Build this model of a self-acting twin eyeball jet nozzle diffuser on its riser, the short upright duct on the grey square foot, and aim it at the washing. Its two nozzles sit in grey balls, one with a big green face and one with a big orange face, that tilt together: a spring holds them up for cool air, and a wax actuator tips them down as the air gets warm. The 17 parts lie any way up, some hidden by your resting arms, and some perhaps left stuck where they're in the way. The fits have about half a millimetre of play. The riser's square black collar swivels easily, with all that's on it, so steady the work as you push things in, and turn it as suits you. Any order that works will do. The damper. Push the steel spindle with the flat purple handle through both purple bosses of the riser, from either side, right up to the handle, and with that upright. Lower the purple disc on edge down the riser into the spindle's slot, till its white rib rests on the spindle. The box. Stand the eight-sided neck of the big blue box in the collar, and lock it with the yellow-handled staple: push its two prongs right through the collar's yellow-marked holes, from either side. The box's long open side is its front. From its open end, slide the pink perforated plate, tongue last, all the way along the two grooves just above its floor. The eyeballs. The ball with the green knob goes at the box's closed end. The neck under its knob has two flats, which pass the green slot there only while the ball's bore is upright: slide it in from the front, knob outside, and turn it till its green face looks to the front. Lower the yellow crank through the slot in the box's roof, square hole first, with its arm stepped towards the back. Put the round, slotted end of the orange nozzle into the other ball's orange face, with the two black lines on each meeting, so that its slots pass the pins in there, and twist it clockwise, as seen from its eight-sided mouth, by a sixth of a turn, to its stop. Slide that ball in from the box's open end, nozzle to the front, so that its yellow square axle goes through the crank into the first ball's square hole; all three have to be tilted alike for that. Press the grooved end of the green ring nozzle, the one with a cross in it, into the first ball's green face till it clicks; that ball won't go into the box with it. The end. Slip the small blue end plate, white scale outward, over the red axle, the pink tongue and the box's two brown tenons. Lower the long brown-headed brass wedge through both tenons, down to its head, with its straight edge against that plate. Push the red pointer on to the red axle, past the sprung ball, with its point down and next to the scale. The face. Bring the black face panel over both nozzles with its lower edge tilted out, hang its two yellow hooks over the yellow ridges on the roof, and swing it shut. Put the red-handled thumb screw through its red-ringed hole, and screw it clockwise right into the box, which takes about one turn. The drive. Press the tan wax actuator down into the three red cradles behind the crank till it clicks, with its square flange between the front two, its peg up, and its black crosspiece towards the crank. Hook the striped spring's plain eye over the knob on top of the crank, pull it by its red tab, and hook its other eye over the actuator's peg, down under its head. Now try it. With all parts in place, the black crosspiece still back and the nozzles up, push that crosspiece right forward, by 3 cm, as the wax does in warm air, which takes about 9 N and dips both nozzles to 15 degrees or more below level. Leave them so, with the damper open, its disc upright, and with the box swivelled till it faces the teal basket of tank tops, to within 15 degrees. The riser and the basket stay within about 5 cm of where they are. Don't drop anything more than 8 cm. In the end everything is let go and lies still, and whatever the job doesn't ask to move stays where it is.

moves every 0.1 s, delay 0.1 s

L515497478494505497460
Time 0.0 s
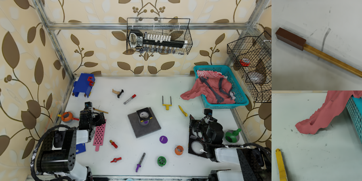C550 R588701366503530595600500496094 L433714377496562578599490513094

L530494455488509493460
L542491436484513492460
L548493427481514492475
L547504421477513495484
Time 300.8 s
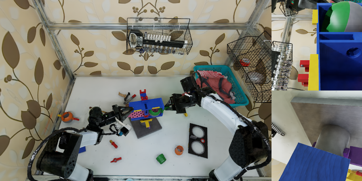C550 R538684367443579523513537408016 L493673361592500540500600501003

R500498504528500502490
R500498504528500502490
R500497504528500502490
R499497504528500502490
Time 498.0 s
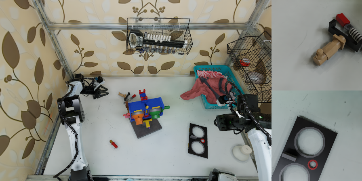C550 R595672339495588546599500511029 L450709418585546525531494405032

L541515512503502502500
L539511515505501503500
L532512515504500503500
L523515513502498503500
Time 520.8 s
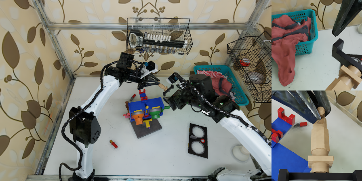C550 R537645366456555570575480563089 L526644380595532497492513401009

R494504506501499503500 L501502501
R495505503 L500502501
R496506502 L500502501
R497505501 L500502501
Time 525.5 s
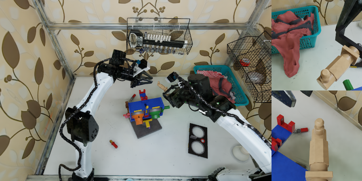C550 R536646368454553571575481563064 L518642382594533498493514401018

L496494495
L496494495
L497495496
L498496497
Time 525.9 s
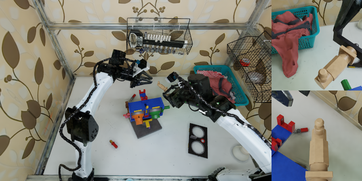C550 R536646368454553571575481563064 L517642381594533497492513401018

L499496497
L499496498
L499496498
L499496499
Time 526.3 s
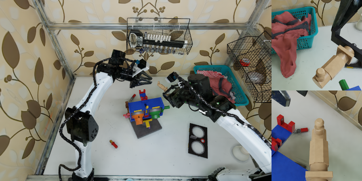C550 R536646368454553571575481563064 L517642381594533496492512401018

L499496499
L499496499
L500497499
L500497499
L500497499
L500497499
L500497499
L500498499
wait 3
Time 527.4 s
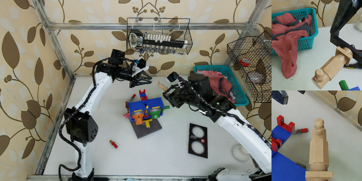C550 R536646368454553571575481563064 L517641381595532497492513401018

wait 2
R491504501497505501490 L486507495497493504500
R483506502496510503490 L472512489494486507500
R475509504494514504490 L460516486492480510500
R472511508494517505490 L456515489493477512500
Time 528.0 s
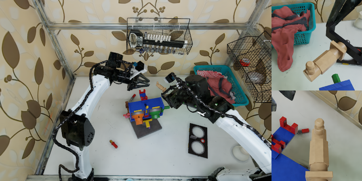C550 R533647367455554572577483561064 L512643377593536500497508400018

R475509512495520506490 L456519493493475512500
R476507513496522506490 L456527495491474513500
R477504513498523507490 L455532495489474514500
R476504513499523508490 L455530496488474513500
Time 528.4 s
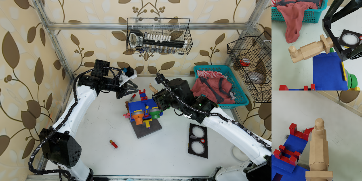C550 R523651368464557574585489551064 L498644370588545518518504402018

R477507512500523508490 L454530494488473513500
R477507512501523508490 L452532491486473513500
R477509511503522509490 L451534489485473513500
R477510511504522509490 L451534488485473513500
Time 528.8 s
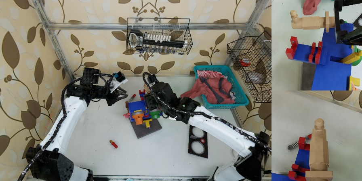C550 R513654369475555580594495533064 L483649365575556536544499410018

R486513509504517507490 L450536487485473512500
R492515509503513505490 L450535486485473512500
R499512508503509503490 L449535485484472512500
R501514506502507501490 L449534485484473512500
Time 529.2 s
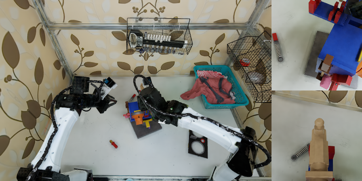C550 R509657371480551584597500523064 L471654360561565545562496422018

R500514503500505499490 L448535483484473511500
R500512502500503498490 L448535482484472511500
R499511502500503498490 L448535481484473511500
R499511502499502498490 L448534480485473511500
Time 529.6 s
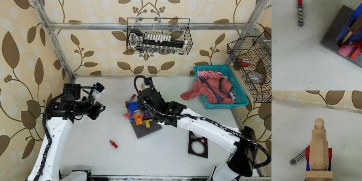C550 R509658371482549585598502520064 L455660354541575552582495443018

R499511501499502497490 L447534480485473511500
R499512501499502497490 L448534478484473511500
R499511501499502497490 L452531480485475510500
R499509500 L455529481486477509500
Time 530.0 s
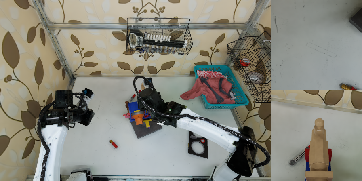C550 R509659372483549585598501519064 L442665349524581553593497463018

R500506500 L465526484488482507500
R501502499 L473522487490486506500
L483517491492491505500
L489515493493494504500
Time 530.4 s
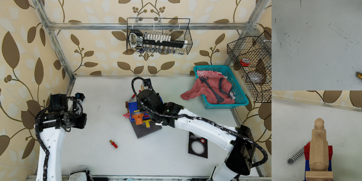C550 R509660372484550585598500518064 L433669346511586550598500479018

L492513495494496503500
L493513495494496502500
L493513496494496502500
L494513496494497502500
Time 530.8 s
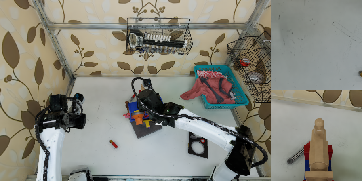C550 R509660372484550585598500518064 L432669345509586550598501480018

L495511496495497501500
L496508498496498501500
L497505500
L499503501
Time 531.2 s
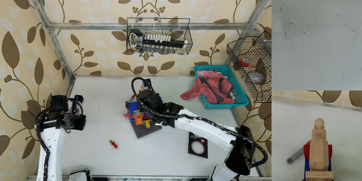C550 R509660372485550585598500518064 L431672344507589546599502483018

hold
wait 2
R500502500
R500505500502499501490
R499505500
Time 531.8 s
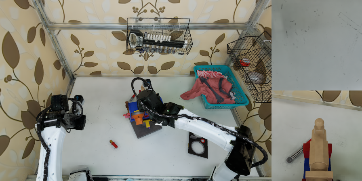C550 R509662371485551585598499518064 L430672344506589546599502483018

R498500501503499502490
R499492502503499502490
R499490502503500502490
R499489502503500502490
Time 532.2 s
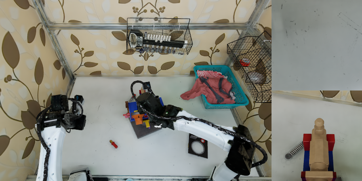C550 R509665371485551585598499518064 L430672344506589545599502483018

R500489502503500502490
R500489502503500502490
R500490502503500502490
R500491502
R500492501
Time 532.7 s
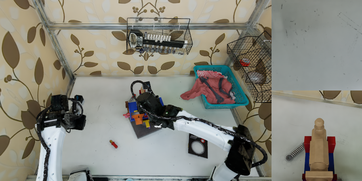C550 R509664371485550585598499519064 L430672344506589545599502483018

R500492501
R500492501
R500493501
R500494501
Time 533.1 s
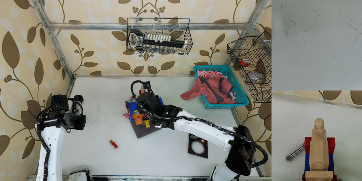C550 R508663371484549585598499519064 L430672344506589545599502483018

hold
R501502499
R501504499
R501504499
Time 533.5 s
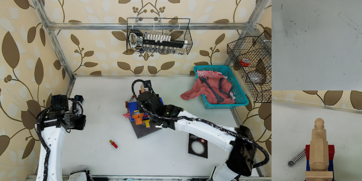C550 R508661372484547587598501518064 L430672344506589545599502483018

R501504499
R501504499
R501504499
R501503499
R500503500
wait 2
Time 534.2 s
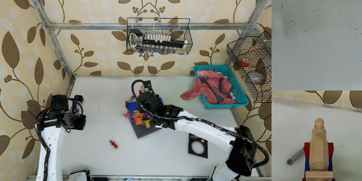C550 R509662372484548586598500518064 L430672344506589545599502483018

hold
R499503500
R500506501
R500508500
R500510499
R499509498
R499507499
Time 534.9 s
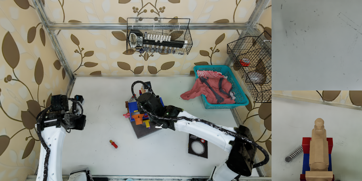C550 R509664371485549586598499518064 L430672344506589545599501483018

R499507499
R499509499
R499508499
R499508499
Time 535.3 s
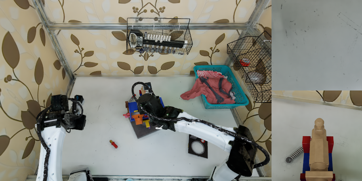C550 R509665371484548586598500518064 L430672344506589546599501483018

R499508499
R499508499
R499508499
R499508499
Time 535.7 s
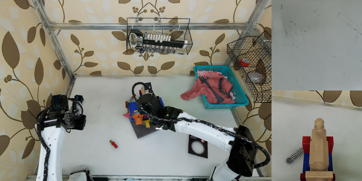C550 R509665371484548587598500518064 L430672344506589546599502483018

R499508499
R500507499
R499507499
R500507498
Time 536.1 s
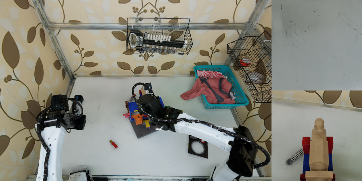C550 R509665371484547587598501518064 L430672344506589546599502483018

R500507498
R500507499
R500507499
R500507498
R500507499
R500502500
R501496501
R501492502
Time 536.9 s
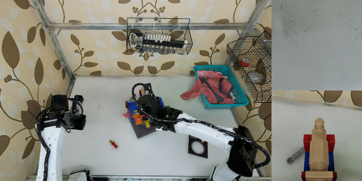C550 R509665371483547587598501518064 L430672344506589546599502483018

R501489503
R500488503
R500488504
R500488504
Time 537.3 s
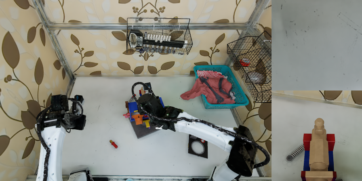C550 R509665371483549585598500519064 L430672344506589546599502483018

R500488504
R500488503
R500488503
R500488504
